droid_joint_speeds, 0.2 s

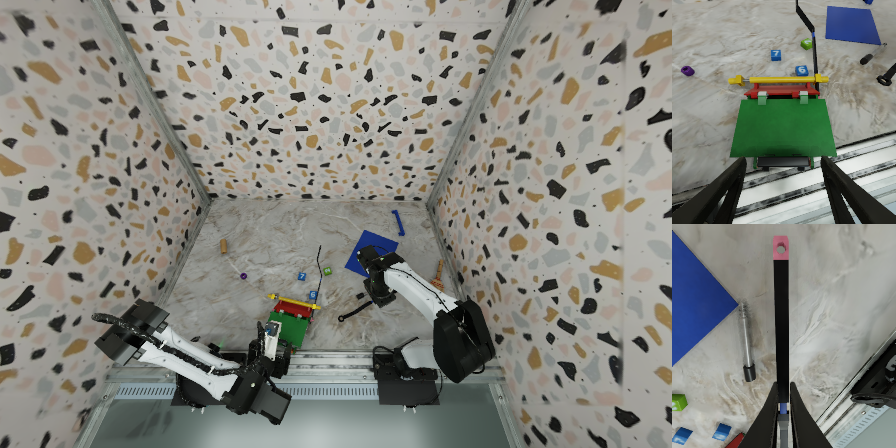R joints 27 78 51 -64 7 90, 196 -228 78, 5 -12 -99, -89 -45 1, 12. L joints -114 81 42 -61 -49 -104, 49 94 90, 74 -19 -64, -24 -97 1, 75. Camera -133 -52 872, 64 -3 -76, 0 -100 4

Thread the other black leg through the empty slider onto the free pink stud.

[0.00, 0.00, 0.01, -0.01, 0.00, 0.00, 1.00, 0.00, 0.00, 0.00, 0.00, 0.00, 0.00, 0.19]
